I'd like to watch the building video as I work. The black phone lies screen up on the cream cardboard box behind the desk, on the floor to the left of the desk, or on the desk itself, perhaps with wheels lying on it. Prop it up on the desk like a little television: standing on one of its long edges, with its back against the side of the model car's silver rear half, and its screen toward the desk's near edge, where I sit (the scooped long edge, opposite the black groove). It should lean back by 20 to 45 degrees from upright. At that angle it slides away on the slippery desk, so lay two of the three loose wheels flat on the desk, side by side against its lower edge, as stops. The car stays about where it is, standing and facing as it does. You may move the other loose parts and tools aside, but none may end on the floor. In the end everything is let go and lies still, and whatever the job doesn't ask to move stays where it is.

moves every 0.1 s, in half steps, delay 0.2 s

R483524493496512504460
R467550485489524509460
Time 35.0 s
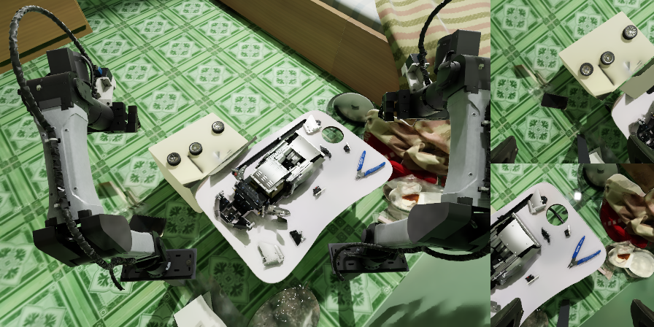C559 R593637369498589545600501502093 L419637363497590544600501505093

R442584475483540517465
R430598472482556519486
R424606470482568521492
R426608474484576523500
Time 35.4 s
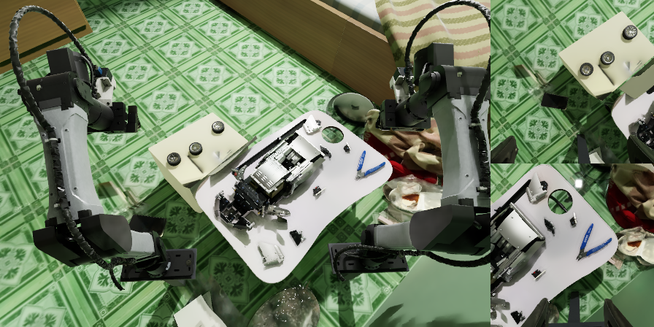C559 R585650364497594534599507491041 L419637363497590544600501505093

R428610478484580523500
R425610480484582523500
R421610480484582523500
R419614482482584523500
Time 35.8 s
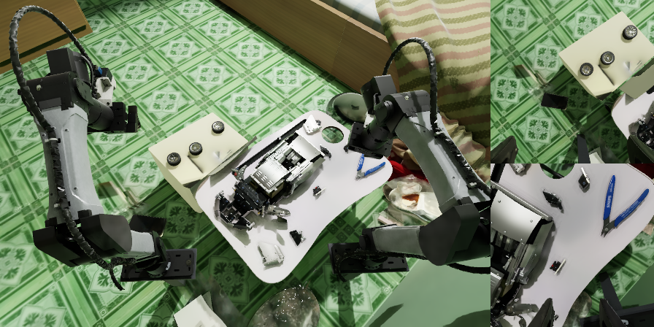C559 R571670357497598520591511460041 L419637363497590544600501505093

R425608486484576523500
R429598488486570523500
R448576496492554519500
R462562503497538514500
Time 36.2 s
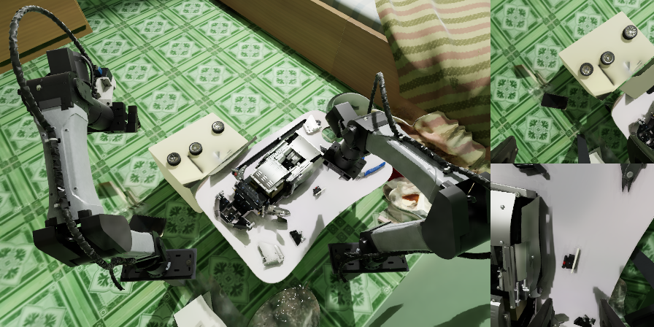C559 R560688352495599510571511431041 L419637363497590544600501505093

R477536506499524510500
R486518505502514506500
R492504501502508504500
R496504496
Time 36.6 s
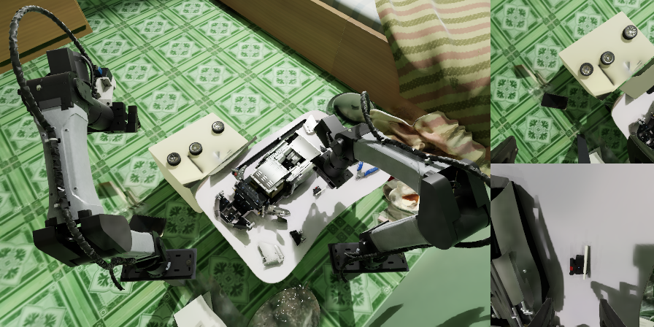C559 R555696353491599510559514420040 L419637363497590544600501505093

R499504492
R499504490
R501502492
R500500494
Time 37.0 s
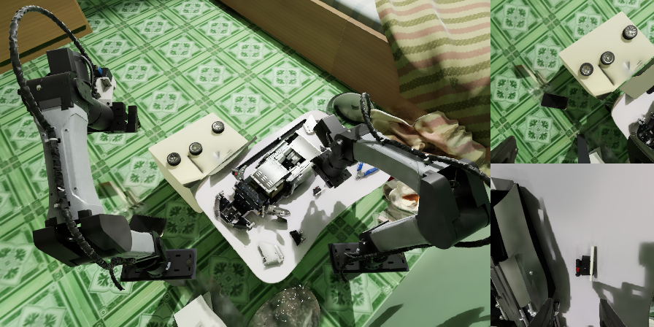C559 R555696353490599511557515419040 L419637363497590544600501505093

R502500496
R502500496
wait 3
R502522498
R504540498
R504550498
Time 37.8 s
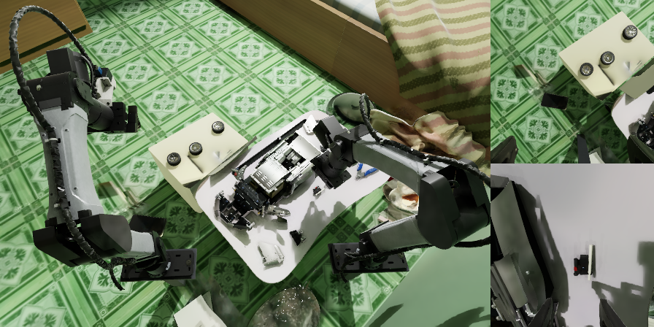C559 R555697352490599510557514419040 L419637363497590544600501505093

R499544510
R497538516
R495534516
R495528514
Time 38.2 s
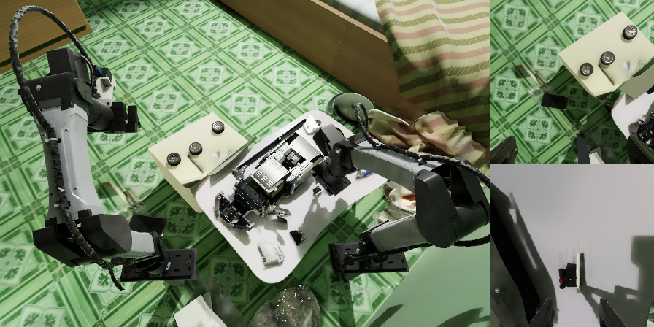C559 R556705350491599509557513419040 L419637363497590544600501505093

R497522512
R499522512
R499522510
R499524508
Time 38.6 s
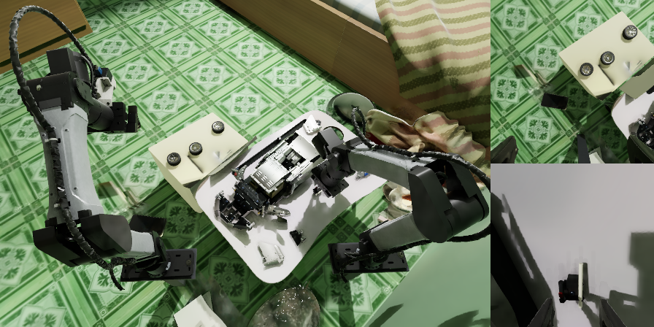C559 R555707351490599510557514419040 L419637363497590544600501505093

R500524506
R500518506
R500512506
R499508508
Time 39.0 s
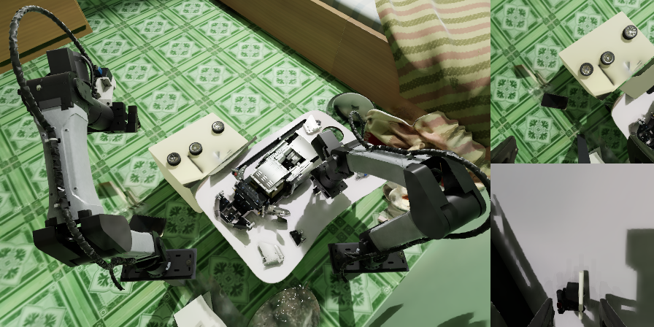C559 R555710351490599510557514419040 L419637363497590544600501505093

R500506506
R502506506
R502508504
R500506504
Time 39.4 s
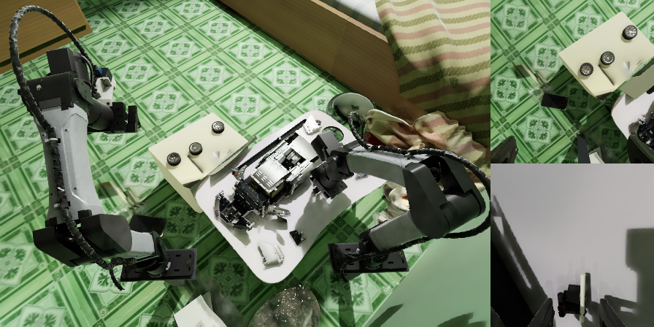C559 R555710351490599510557514419040 L419637363497590544600501505093

R500502504
hold
hold
hold
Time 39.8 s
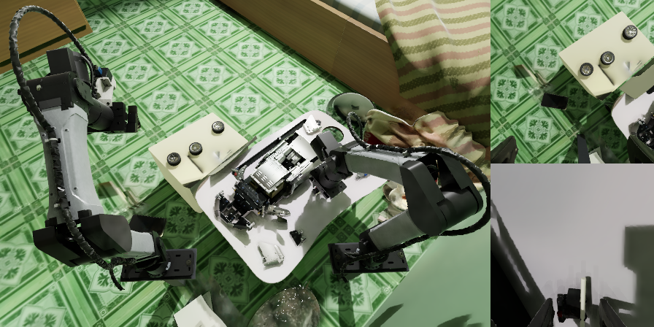C559 R555711351490599510558514420040 L419637363497590544600501505093

R500498502500500500495
R500500502500500500495
R500500502500500500494
R500498502500500500494
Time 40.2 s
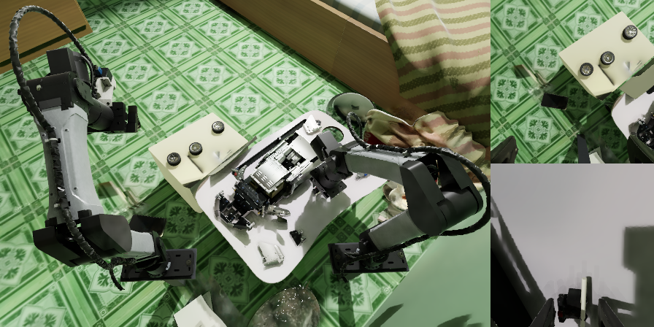C559 R555711351490599510558514420036 L419637363497590544600501505093

R500498502500500500494
R500498502500500500494
R500498502500500500494
R498498502500500500494
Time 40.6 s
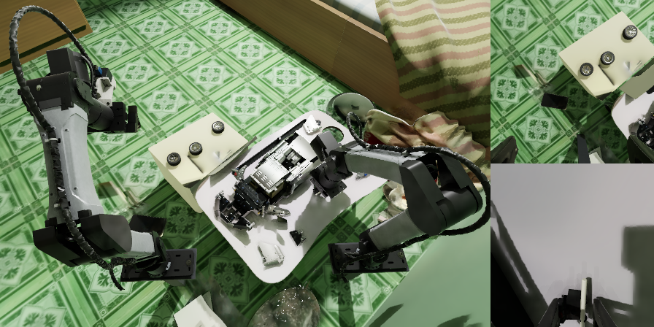C559 R555711351490599510558513420028 L419637363497590544600501505093

R498498502500500500494
R500498500500500500494
R500498500500500500495
R500500498500500500495
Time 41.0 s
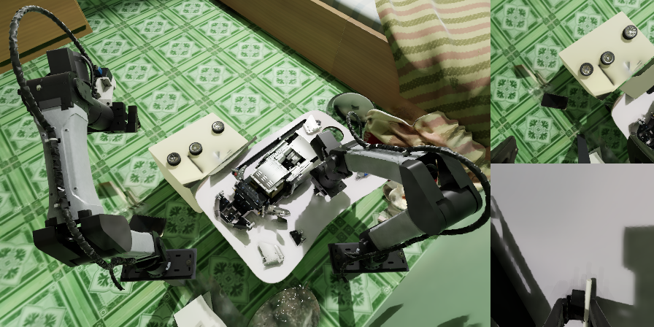C559 R555711352490599510558514420023 L419637363497590544600501505093

R500472500500500500507
R500446502
R524428526
R552424546
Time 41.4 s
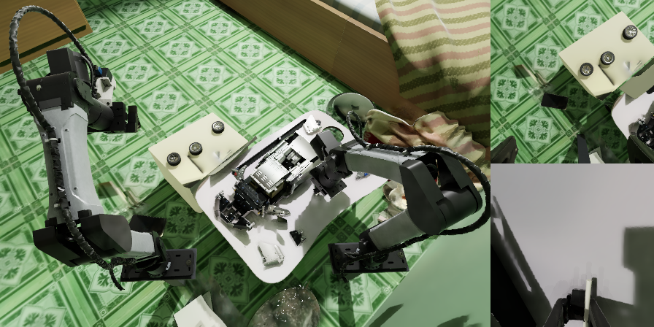C559 R555709352490599510558513420023 L419637363497590544600501505093

R585450563
R595476570494494498500
R595498570492488497500
R589504571492486497500
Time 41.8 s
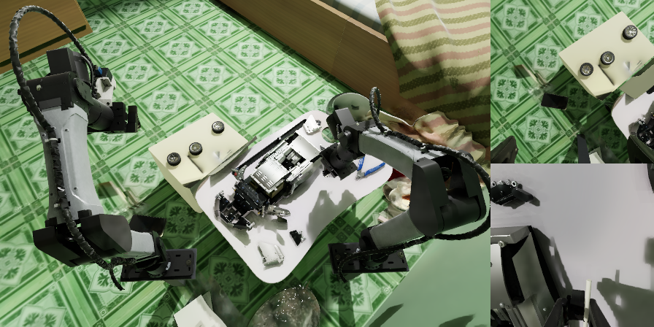C559 R566698365490598514553517417023 L419637363497590544600501505093

R564514557496486500500
R545526544498486500500
R519542516498488500500
R506548506500490502500
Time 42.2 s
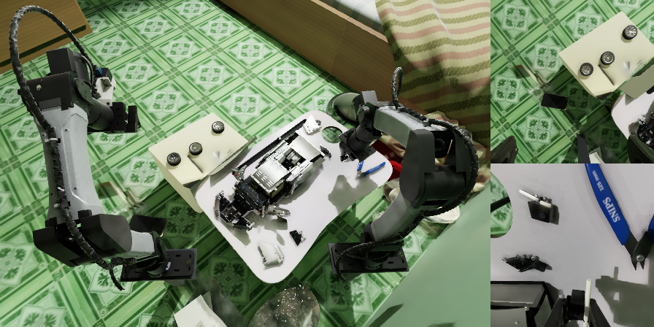C559 R580700376491599510554513417023 L419637363497590544600501505093

R498544506504494502500
R496544500
R498540498
R498534500
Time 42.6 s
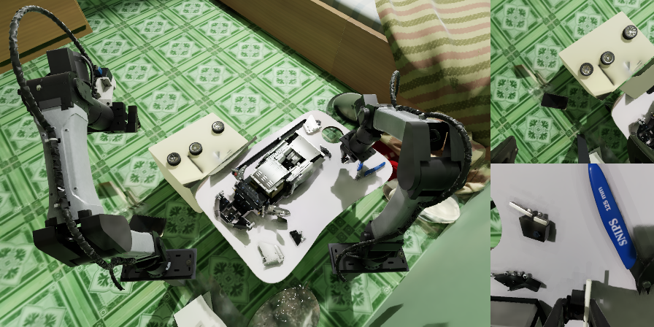C559 R580706377490599509558513419023 L419637363497590544600501505093

R498528498
R498524496
R498518494
R498514494
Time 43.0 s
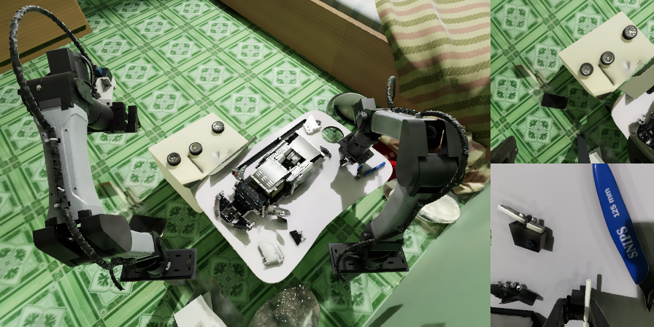C559 R580709378490599510558514420023 L419637363497590544600501505093

R499514492
R499514490
R499514490
R499512492
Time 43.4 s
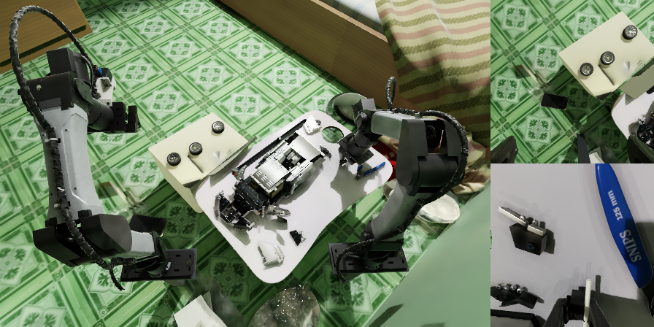C559 R580709378490599511558515420023 L419637363497590544600501505093

R498506496
hold
hold
hold
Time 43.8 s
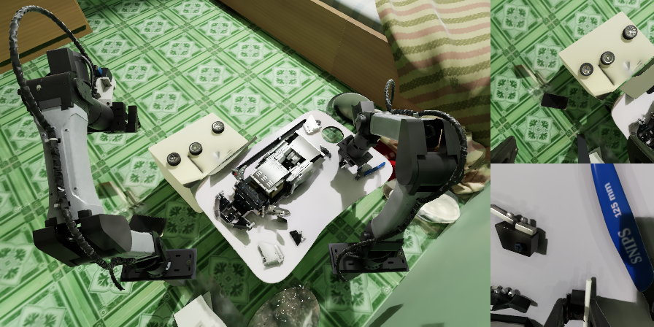C559 R580711377490599510558514420023 L419637363497590544600501505093

R500498498500500500520 L500500500500500500473
R500498500500500500520 L500500500500500500473
R500498500500500500512 L500500500500500500485
hold
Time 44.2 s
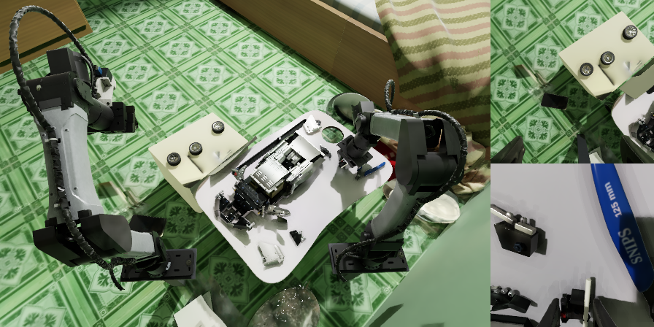C559 R580711377490599510558514420042 L419637363497590544600501505067

R500468500 L511522513500506500500
R500438500 L524546528498512500500
R506388502506488496500 L540580549498520500500
R513346507515478493500 L551594566502526502500
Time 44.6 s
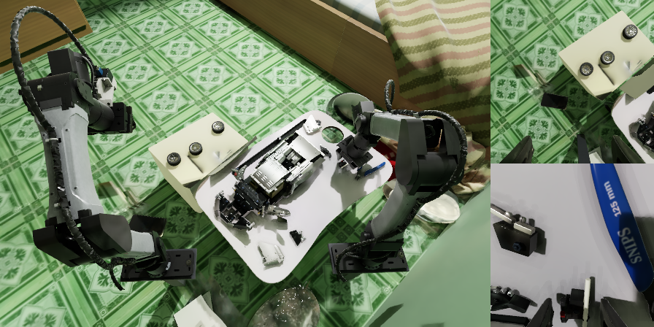C559 R580710376490599508558513419042 L420641364499591542600500503067

R524330504523460488500 L554604583506528502500
R531338492523450484500 L553606592508530503500
R536352481522440480500 L552606600510530503500
R538358479520436476500 L554606601510532501500
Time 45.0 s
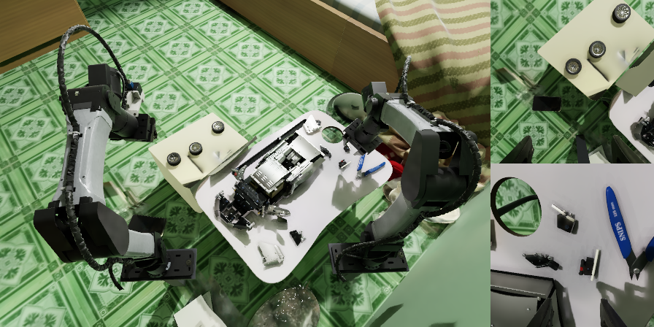C559 R583684379491597521572521434042 L430661373506593536599499487067

R535368485522440476500 L560606601510534501500
R529380486520444478500 L562606599510534499500
R521406486516454481500 L565608595510536499500
R517426487513462485500 L565608593510536497500
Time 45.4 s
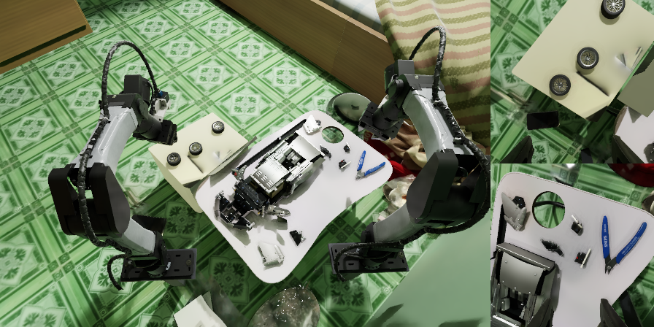C559 R587666379493595529587520455042 L438678383510594533596499473067

R509452489509474491500 L558596583510532497500
R505466490506484494500 L552586572510530497500
R500472496506492496500 L538564553510522497500
R500474500508496499500 L529552538510516497500
